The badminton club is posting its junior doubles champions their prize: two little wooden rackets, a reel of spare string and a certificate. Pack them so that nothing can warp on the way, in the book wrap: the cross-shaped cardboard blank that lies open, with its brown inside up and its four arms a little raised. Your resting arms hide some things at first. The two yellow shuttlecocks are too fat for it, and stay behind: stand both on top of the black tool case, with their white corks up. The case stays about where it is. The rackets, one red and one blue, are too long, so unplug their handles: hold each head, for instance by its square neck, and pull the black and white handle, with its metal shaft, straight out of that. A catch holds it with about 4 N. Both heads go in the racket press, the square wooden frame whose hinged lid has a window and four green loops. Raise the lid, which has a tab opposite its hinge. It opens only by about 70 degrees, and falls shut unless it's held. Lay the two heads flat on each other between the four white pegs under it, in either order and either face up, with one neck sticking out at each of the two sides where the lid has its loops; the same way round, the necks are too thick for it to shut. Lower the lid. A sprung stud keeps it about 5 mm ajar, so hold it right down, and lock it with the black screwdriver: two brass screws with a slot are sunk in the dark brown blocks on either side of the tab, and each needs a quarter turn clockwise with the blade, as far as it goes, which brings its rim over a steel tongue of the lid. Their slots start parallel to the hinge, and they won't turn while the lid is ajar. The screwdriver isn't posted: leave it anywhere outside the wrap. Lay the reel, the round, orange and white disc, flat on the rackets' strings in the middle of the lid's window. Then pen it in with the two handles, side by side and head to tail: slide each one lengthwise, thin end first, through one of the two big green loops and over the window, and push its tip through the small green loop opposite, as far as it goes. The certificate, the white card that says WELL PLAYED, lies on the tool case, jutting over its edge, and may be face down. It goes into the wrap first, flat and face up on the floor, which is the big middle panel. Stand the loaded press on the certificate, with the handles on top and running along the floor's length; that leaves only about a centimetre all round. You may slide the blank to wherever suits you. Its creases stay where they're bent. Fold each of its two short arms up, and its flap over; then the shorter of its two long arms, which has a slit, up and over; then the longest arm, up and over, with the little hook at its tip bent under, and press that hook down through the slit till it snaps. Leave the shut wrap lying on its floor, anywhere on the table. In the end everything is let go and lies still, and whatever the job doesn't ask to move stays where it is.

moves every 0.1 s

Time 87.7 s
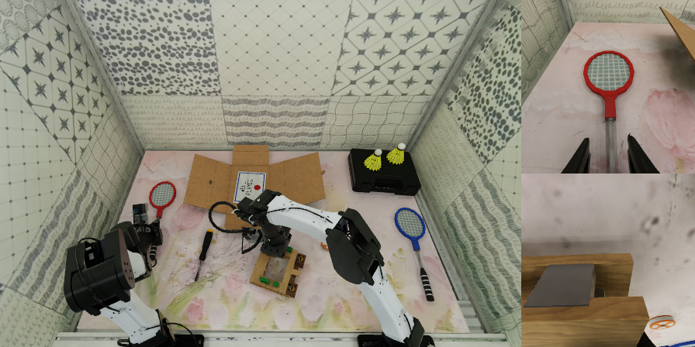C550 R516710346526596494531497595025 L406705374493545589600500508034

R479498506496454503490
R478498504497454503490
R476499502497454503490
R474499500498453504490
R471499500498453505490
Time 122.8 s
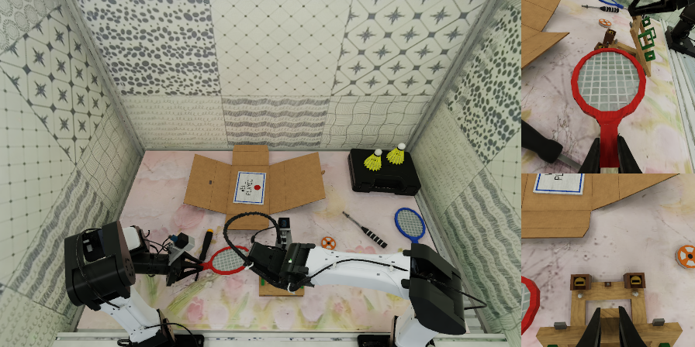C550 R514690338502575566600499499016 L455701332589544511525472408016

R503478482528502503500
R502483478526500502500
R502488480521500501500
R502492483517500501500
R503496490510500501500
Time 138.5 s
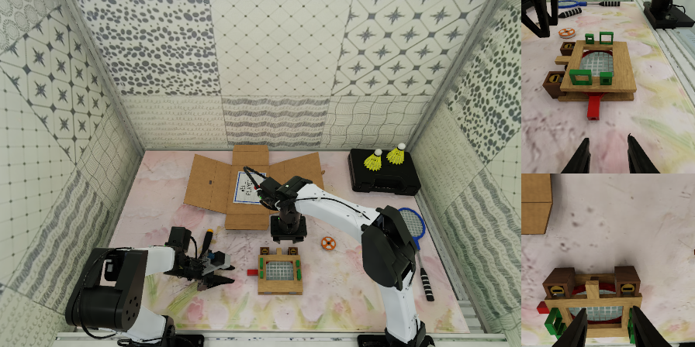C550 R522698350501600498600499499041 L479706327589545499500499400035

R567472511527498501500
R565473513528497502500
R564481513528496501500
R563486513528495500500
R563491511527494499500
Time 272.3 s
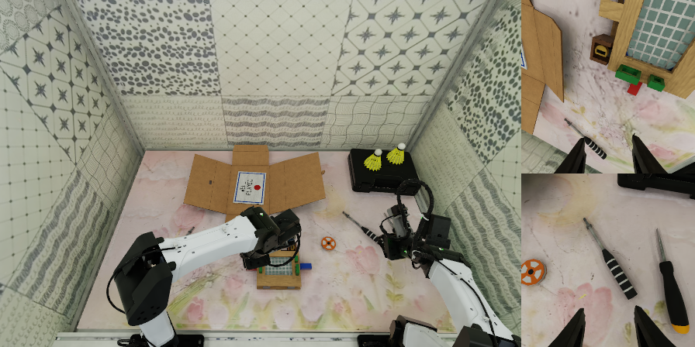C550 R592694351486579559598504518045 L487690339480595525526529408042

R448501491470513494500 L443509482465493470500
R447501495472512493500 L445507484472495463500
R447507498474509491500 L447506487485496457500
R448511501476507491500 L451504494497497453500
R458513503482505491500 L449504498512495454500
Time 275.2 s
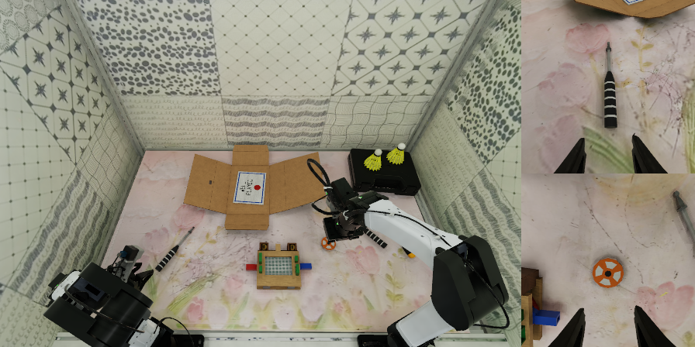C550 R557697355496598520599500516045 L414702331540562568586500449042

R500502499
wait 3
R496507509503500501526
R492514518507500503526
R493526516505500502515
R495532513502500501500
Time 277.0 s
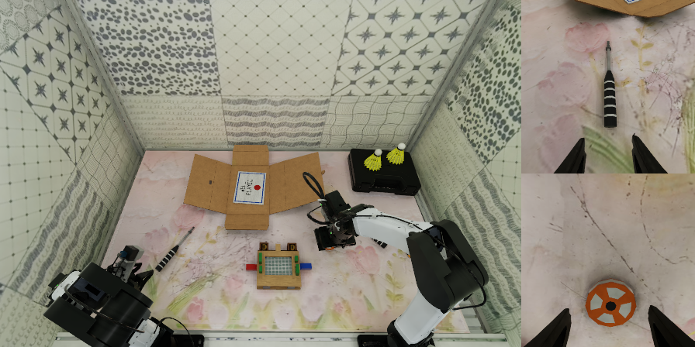C550 R556714357496598521599500517071 L414702331540562568586500449042

R499511503
R500509503
R500507503
R500507503
R501507502
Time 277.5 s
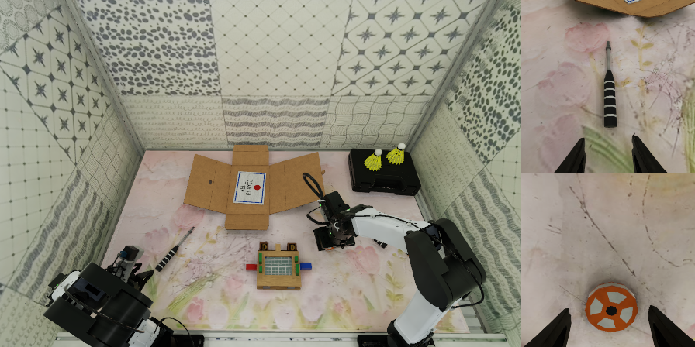C550 R556715357496598521599500517071 L414702331540562568586500449042

R501507502
R501506502
R501503502
hold
hold
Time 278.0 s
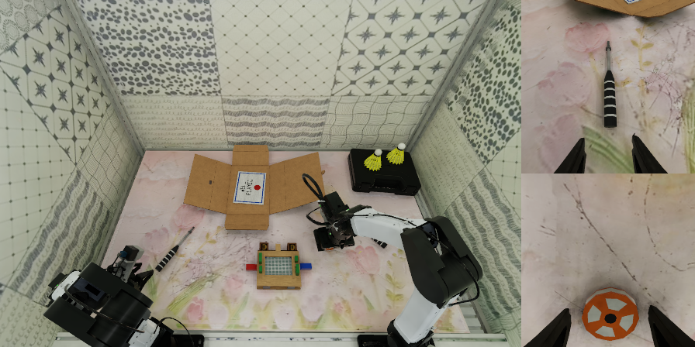C550 R556717357497598520599500517071 L414702331540562568586500449042

hold
hold
R500499500500500499495
R500499500500500499495
R500500500499500500492
R499500500499500500492
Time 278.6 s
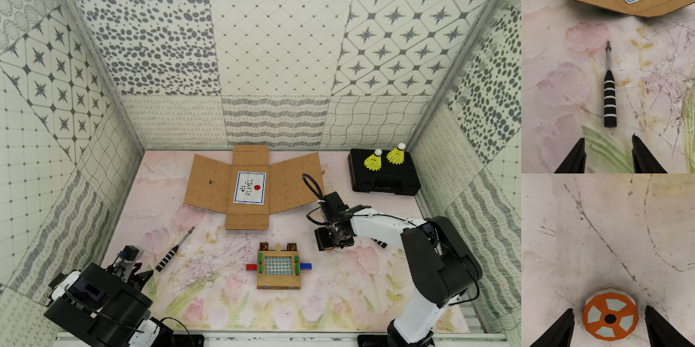C550 R556717358497598520599500517063 L414702331540562568586500449042

R499499499499500500492
R499498500500500500492
R499498501500500500492
R499498501501500500492
R499498502501500500492
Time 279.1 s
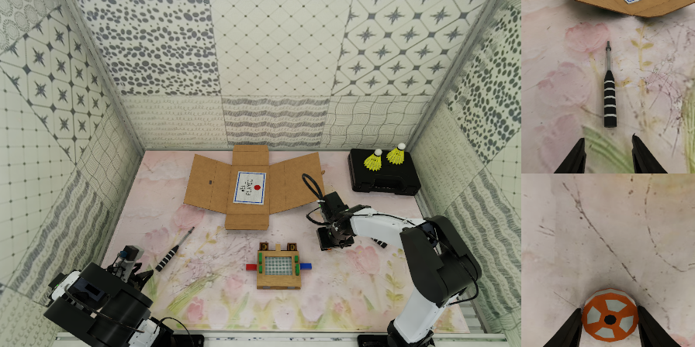C550 R556717358497598520599500517050 L414702331540562568586500449042

R499498501500500500492
R499498501500500500492
R499499501500500500495
R500500500500500500506
hold
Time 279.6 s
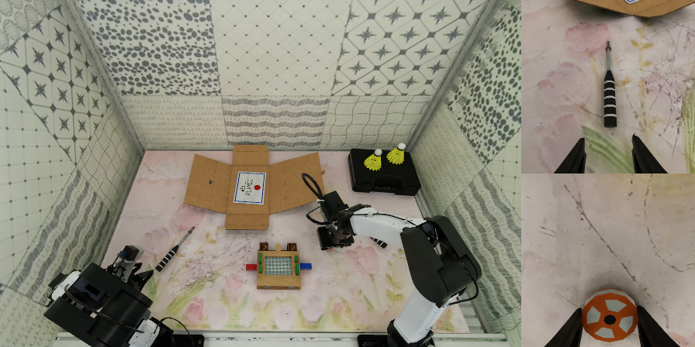C550 R556717358497598520599500517049 L414702331540562568586500449042

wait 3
R506489486494500497500
R512477473488501495500
R509453478491505496500
R504434488497509498500
R487427495504512501500
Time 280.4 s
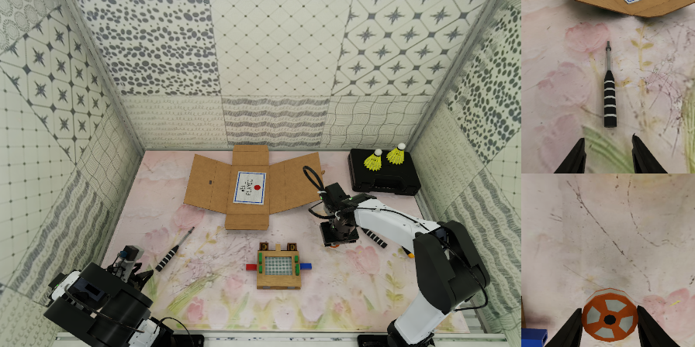C550 R557707355500599513599498514049 L414702331540562568586500449042

R474433494507514502500
R460457478503513500500
R454476468500514498500
R451487464499514497500
R450491466499515497500
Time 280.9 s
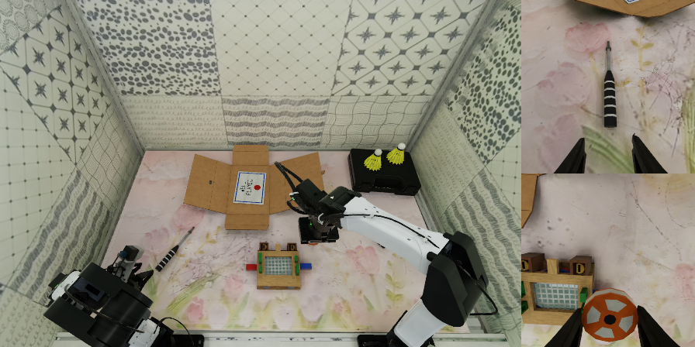C550 R537688348497598519600502506049 L414702331540562568586500449042

R441494475502512500500
R433494482505508504500
R448516486504506502500
R467537487502506498500
R490549492501506495500
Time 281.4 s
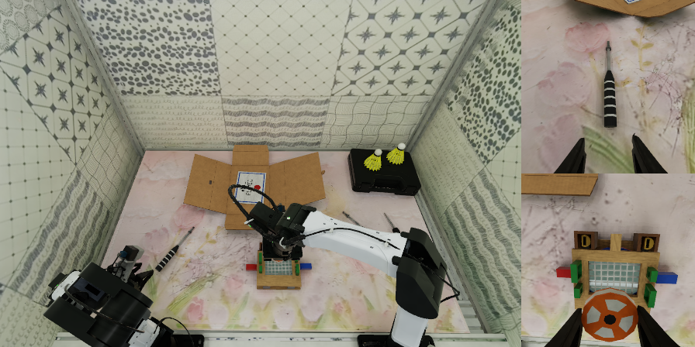C550 R512690337494598519600505504049 L414702331540562568586500449042

R502550497501506495500
R504532502502505497500
R501514506504504499500
R499504508505503500500
R501502507504502500500
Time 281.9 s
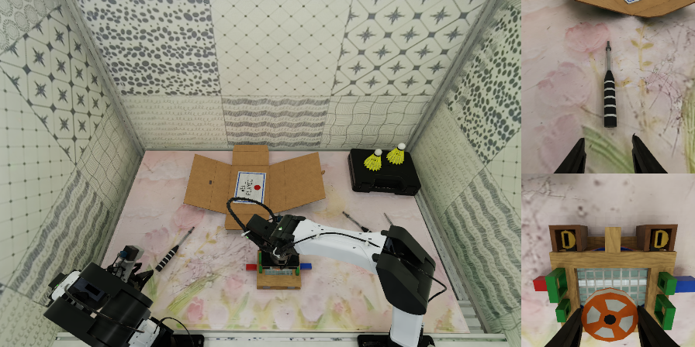C550 R512702335498599517600502500049 L414702331540562568586500449042

R503503505503502499500
R504503504503501498500
R505503503502501498500
R505503502
R503502501
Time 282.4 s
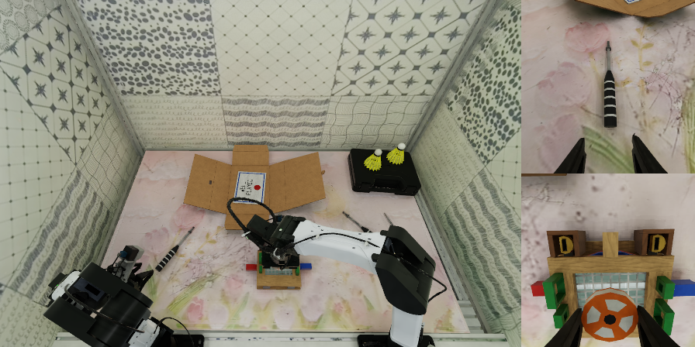C550 R512703336500598519600501499049 L414702331540562568586500449042

hold
hold
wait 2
R500506499
R501512499
R501515499
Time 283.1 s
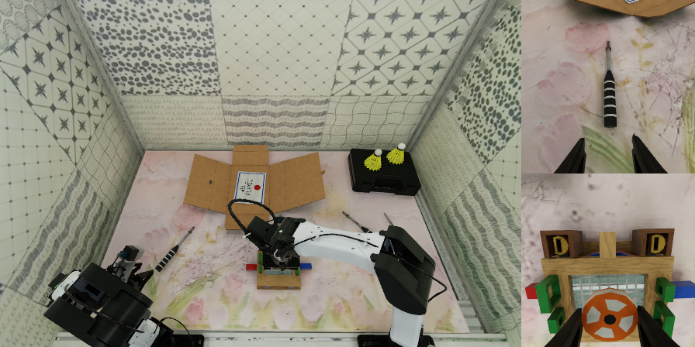C550 R513705336500598520600500499049 L414702331540562568586500449042

R499514500
R497509501
R497507502
R498508501
R499510500
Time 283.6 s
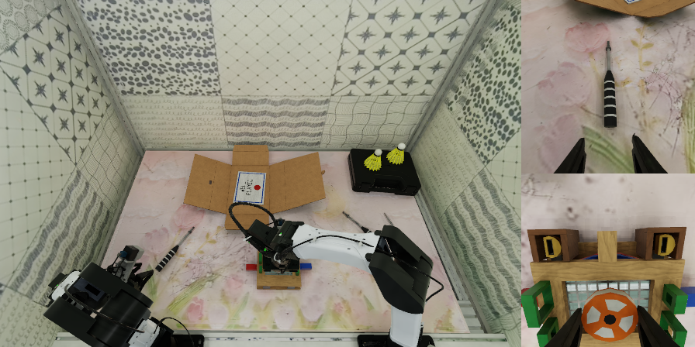C550 R513708336500598520600500499049 L414702331540562568586500449042

R499511500
R498509500
R498506501
R498503501
R499502500
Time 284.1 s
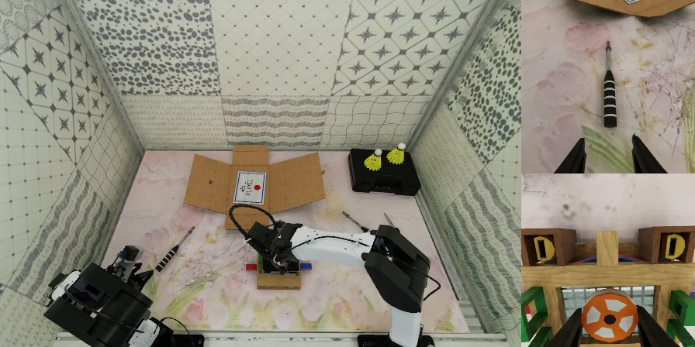C550 R513711336500598520600500499049 L414702331540562568586500449042

R499502500
R499502500
hold
hold
hold
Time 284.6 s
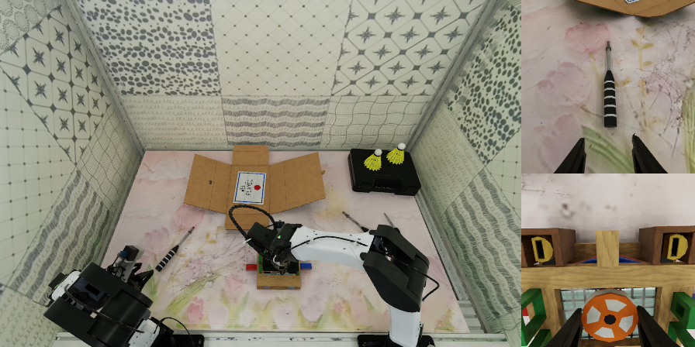C550 R513711336500598520600500499049 L414702331540562568586500449042

hold
hold
R499499500500500500514
R499499500500500500507
hold
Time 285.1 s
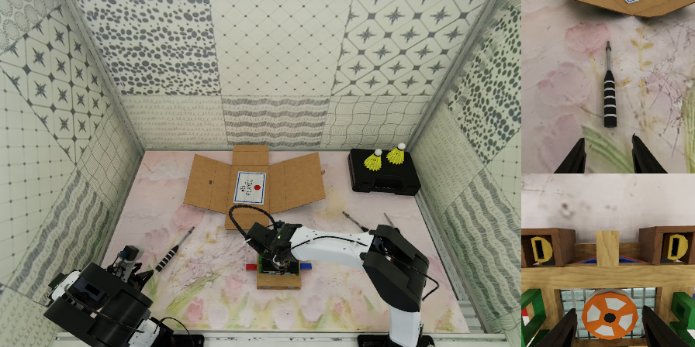C550 R513711336500598520600500499058 L414702331540562568586500449042

hold
hold
hold
hold
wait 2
R501485499
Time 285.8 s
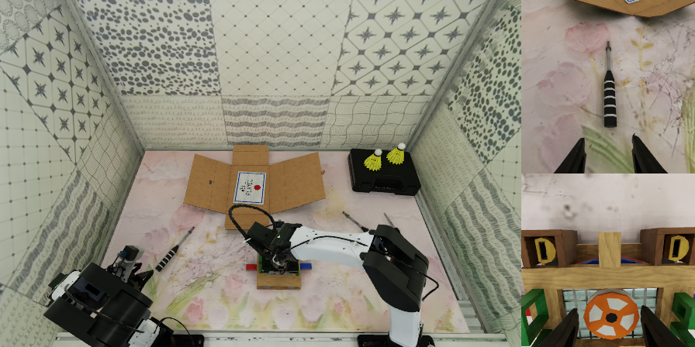C550 R513711336500598520600500499057 L414702331540562568586500449042

R501470498
R501457496
R503449494
R514455498505492502500
R524462504509482504500
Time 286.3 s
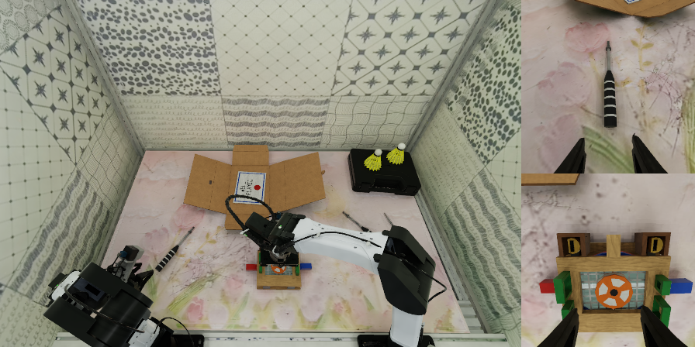C550 R512699336498598521600501502057 L414702331540562568586500449042

R544470508512477504500
R557474512514475505500
R562478515515475507500
R559479514516473508500
R554485511516470510500
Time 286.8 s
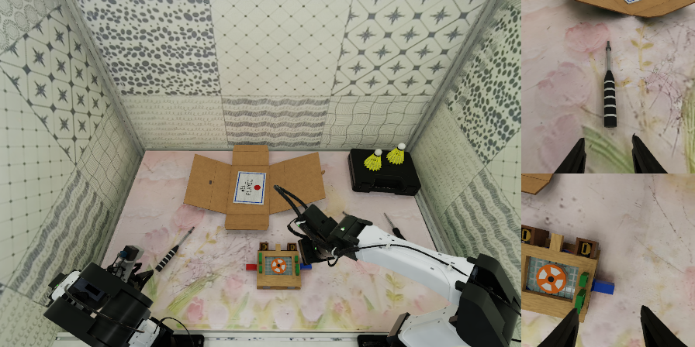C550 R540691339488594532597503525057 L414702331540562568586500449042

R551491508516467510500
R550494508518466510500
R548494509520465510500
R548492513524466509500
R550492516526467507500
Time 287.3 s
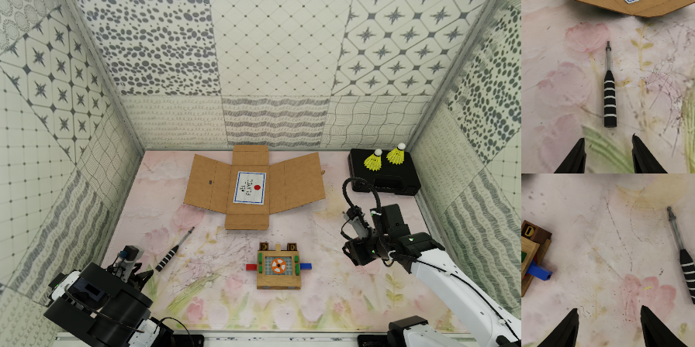C550 R567692343475588541589505545057 L414702331540562568586500449042

R554498516524472506500
R558504516522477504500
R558514513518481505500
R557519512515484507500
R545513512515484506500
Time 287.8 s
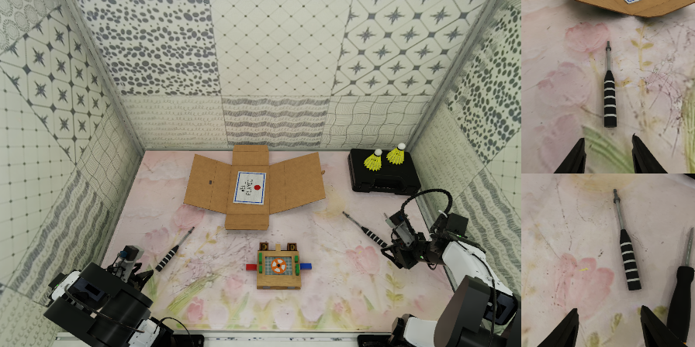C550 R600701346464580547584507553057 L414702331540562568586500449042

R536503516518485505500
R515492514517486502500
R501489511515489502500
R493488507511492502500
R492489505509495503500
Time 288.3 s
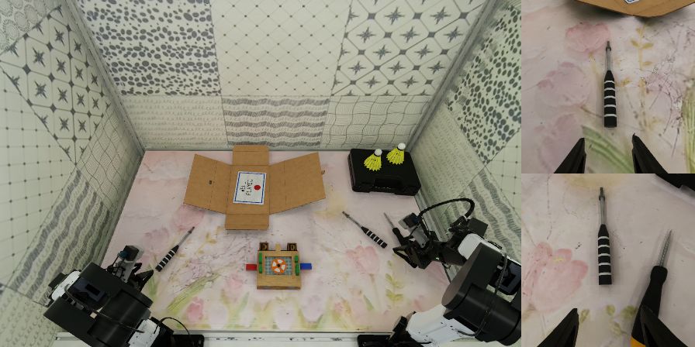C550 R609703350459576551579501562057 L414702331540562568586500449042

R493490504507497504500
R493490504506497504500
R494492504505498503500
R496494503504499502500
R498495501
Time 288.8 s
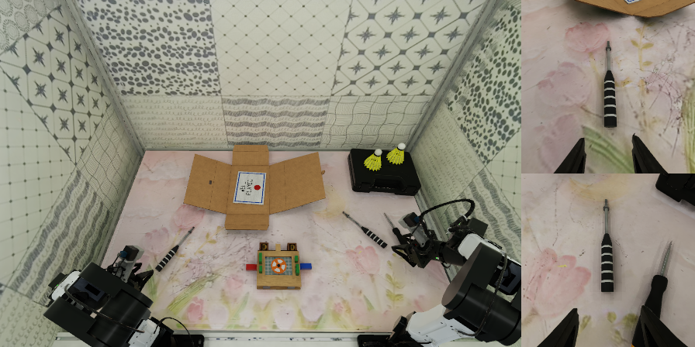C550 R607701351455572553577501564057 L414702331540562568586500449042

R499497501
hold
hold
hold
hold
